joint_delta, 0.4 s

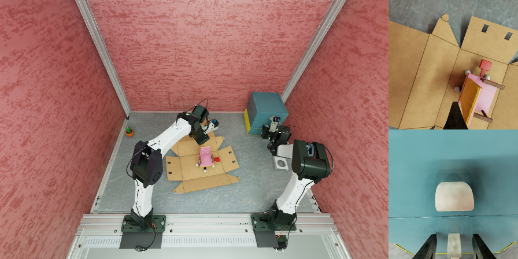R joints -13 111 52 42 -8 -1, 514 -399 115, 95 -7 -30, -8 -100 0, 40. L joints -34 113 105 -58 11 25, 371 16 169, 21 -38 -90, -88 -48 0, 0. Camera -130 85 869, 64 -2 -77, -1 -100 2

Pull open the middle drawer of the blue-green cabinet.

R500500500500500500466
